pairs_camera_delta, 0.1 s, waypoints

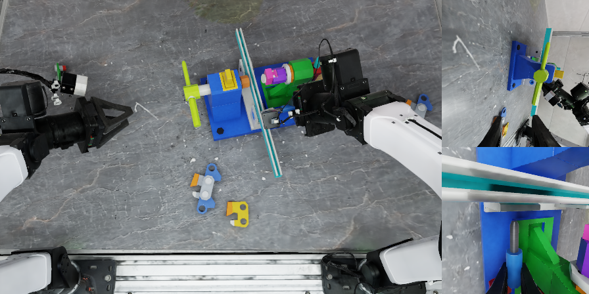R 158 -86 822, -35 -12 93, -20 -96 -20, 14. L -192 -58 754, 77 -24 59, 43 -49 -76, 33. Camera 815, 1 -32 -95

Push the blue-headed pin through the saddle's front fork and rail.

R: position x=-4 y=+2 z=+3 rotation rx=+0.1 ry=-0.8 rz=+0.5 grip=-14 | L: position x=+0 y=+1 z=+0 rotation rx=-0.1 ry=+0.1 rz=+0.2 grip=+1
